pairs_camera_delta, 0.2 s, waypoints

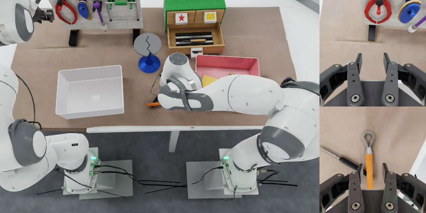R 15 -26 1152, -15 43 89, 17 90 -41, 40. L -490 -370 986, -3 -13 99, 100 -8 2, 44. Camera 1110, -1 -38 -92

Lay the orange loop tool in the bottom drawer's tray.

R: position x=+1 y=+2 z=+18 rotation rx=+2.1 ry=+0.0 rz=-0.6 grip=-1 | L: position x=+0 y=+0 z=+0 grip=-1
